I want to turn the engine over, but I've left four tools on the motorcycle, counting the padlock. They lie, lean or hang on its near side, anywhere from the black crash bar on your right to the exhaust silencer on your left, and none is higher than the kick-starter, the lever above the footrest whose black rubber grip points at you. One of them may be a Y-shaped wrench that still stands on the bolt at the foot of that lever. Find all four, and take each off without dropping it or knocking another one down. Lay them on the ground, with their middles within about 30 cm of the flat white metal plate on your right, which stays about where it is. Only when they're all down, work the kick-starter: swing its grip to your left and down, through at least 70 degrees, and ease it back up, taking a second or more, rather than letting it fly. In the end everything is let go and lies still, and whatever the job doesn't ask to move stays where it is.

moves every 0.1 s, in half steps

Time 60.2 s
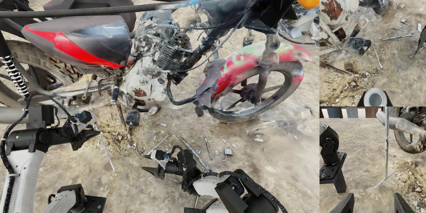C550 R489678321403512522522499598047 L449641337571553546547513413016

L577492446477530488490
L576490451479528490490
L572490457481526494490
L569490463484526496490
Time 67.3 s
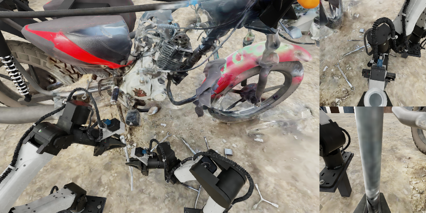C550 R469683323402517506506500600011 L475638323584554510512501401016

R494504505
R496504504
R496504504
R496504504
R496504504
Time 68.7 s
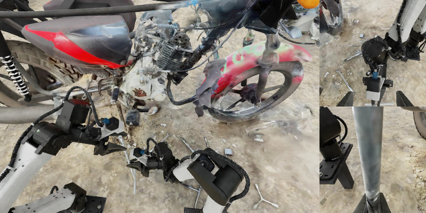C550 R470689323403525506508506599011 L477634322587549509509504400051

R494452503516496517490 L492526503495494509500
R494452503516496517490 L490530503493494511500
R494452503516496517490 L490534503491494511500
R494452503516496517490 L490534503489494511500
R517452506516504517490 L476532502493486511500
R539452510515510515490 L462530502499480508500
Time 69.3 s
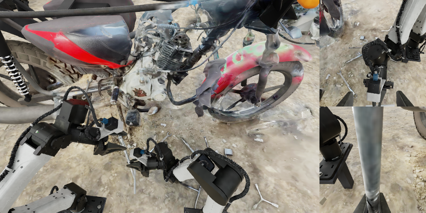C550 R470689323403526506508506600011 L477633322587548510508505400052

R566454514513516513490 L442530506503468506500
R586454522513520511490 L429534513503460506500
R570456519515518511490 L440544520495464509500
R571470511510512503490 L442550542487460509500
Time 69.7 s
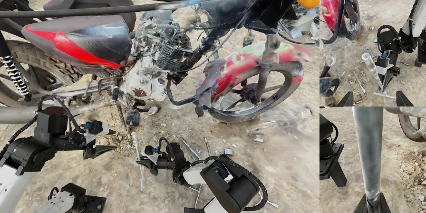C550 R482686327405524518519504598011 L468629322587541528524515404052

R575484503505508493490 L439558558481454510500
R564490498503504494490 L447562553479460510500
R562498496501502490490 L445558555479458508500
R559508486497498486490 L440554562480454506500
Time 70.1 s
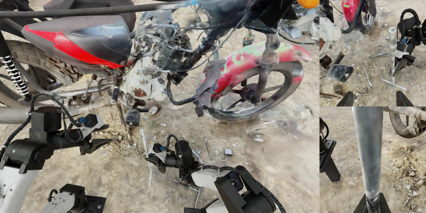C550 R492685329407529525526502596011 L461631330581541543541513410052

R547510483495496488490 L447552553480460506500
R553508487495496486490 L443554560480456506500
R553508485495494486490 L438554566478452506500
R543500488497494490490 L442556562478456506500
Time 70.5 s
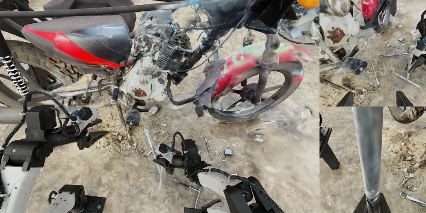C550 R501690329412540526531505595011 L455630336574539555555511417052

R546492494499494490490 L434558571478450506500
R548488495501494490490 L427562577476446506500
R540482496501494494490 L434562569476450506500
R548486495499494492490 L427562573476446506500
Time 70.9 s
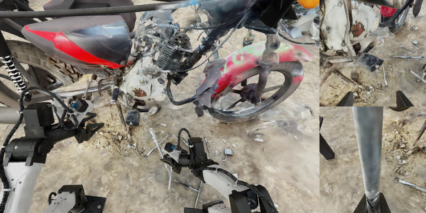C550 R510692331417548528534504594011 L449631344565540565568508427052

R555494491495494490490 L421562578476442506500
R545492492497494494490 L426560567478448506500
R551494489495494492490 L424560570478446506500
R557500487493494489490 L420560570478444504500
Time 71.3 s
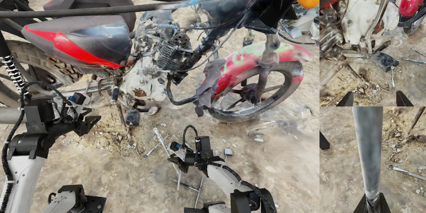C550 R519694332423556529537502593011 L443632353553541574580505440052

R557498491493496489490 L422558566480446504500
R564506492491498489490 L420560566480444504500
R567516486487498485490 L420558562480444506500
R575524487482500484490 L418560564480444506500
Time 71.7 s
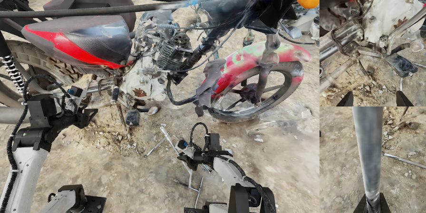C550 R532695335430564531541499591011 L436634362541543580589501454052

R553516483485498489490 L428554547482452506500
R551514483485498491490 L428550547484452506500
R555516483485500491490 L424546547484450506500
R571520487483504488490 L419548556484446506500
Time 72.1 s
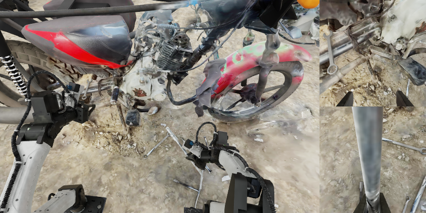C550 R543699337439573531543498590011 L431636368530545584594499467052

R549514485485502493490 L428544545484454506500
R547514483485502493490 L430534541489454507500
R551518483483504494490 L429526539491454507500
R567522488479508492490 L426522545491452507500
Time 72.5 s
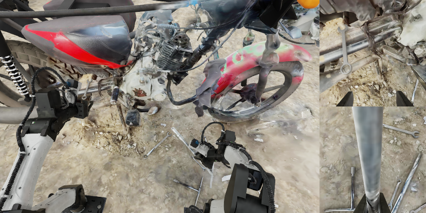C550 R552702338446578531545495589011 L427638373520548585598497478052

R549516485482506496490 L433524535491458507500
R547516483484506496490 L438526526491462509500
R548520481481506494490 L444526519493466509500
R563526484479508492490 L444524521493466509500
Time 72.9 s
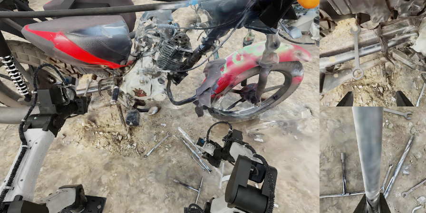C550 R565706341457585531550494586011 L422638378511549587599496489052

R547520483482506496490 L449526517491470509500
R547520483484508496490 L455524512491474509500
R549522485484508496490 L458522506493478509500
R565528490481510494490 L462524504493480509500
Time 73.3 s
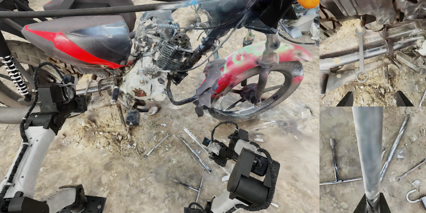C550 R576710342466590528553494584011 L421638379508549587600496492052

R549522489484508496490 L462526504491480509500
R551522491485508495490 L462526504491480509500
R554524493487508493490 L462526504491480509500
R568530498485512491490 L462528504491480509500
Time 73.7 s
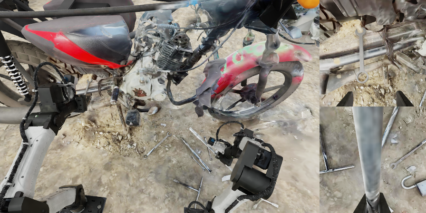C550 R586714343473593525557494582011 L421638379508548587600496492052

R552524493487510493490 L462528504491480509500
R554524495487510493490 L462528504491480509500
R558526496489510491490 L462528504491480509500
R572532499487512489490 L462528504491480509500
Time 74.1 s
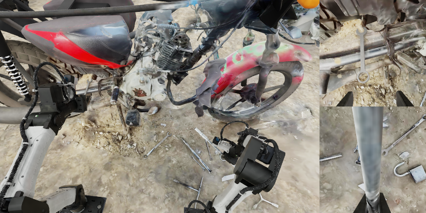C550 R595717345481595523560492580011 L421638379508549587600496493052

R556526493487510493490 L466526501491482507500
R558526494487510491490 L472520499493484507500
R562526496487510491490 L480516498494488505500
R572534499485512489490 L484514496494490505500
